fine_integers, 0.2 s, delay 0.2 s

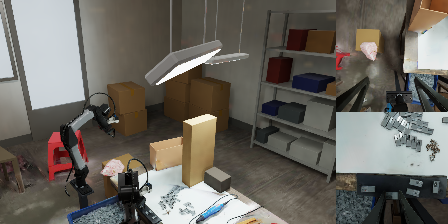R 171 -163 40, 43 -2 -90, 1 -100 3, 27. L 276 354 296, 46 0 -89, -2 -100 -1, 93. Camera -526 -1172 1089, 62 70 -35, 75 -67 0
17103,-16326,4030,30385,183,6871,2656,27646,35367,29598,-30484,312,-7345,9311

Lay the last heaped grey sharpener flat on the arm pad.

17855,-16040,5010,28876,-384,12157,2272,27640,35360,29598,-30488,314,-7345,9320
